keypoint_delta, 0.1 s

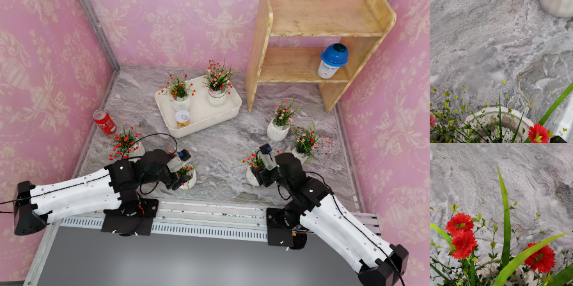R 181 797 353, -42 63 65, 83 -1 55, 66. L -100 797 328, 65 67 37, 49 1 -87, 68. Camera 902, 1 87 49, 100 -1 0

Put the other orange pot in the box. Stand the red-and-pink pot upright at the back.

R500501500497501497504501503 L500498500502495503507497496
